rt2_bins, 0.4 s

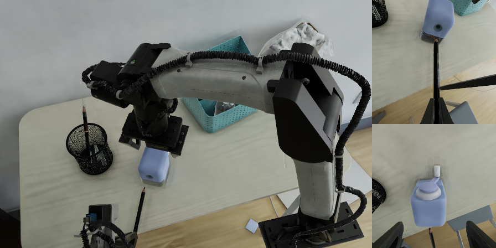R 218 -19 113, -2 -1 -100, -46 -89 2, 79. L 58 66 66, 62 -49 -61, -34 -87 35, 6. Camera -119 1 739, 52 -13 -85, -23 -97 1

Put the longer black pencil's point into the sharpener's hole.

0 128 129 119 129 128 127 38 128 128 128 128 128 128 255
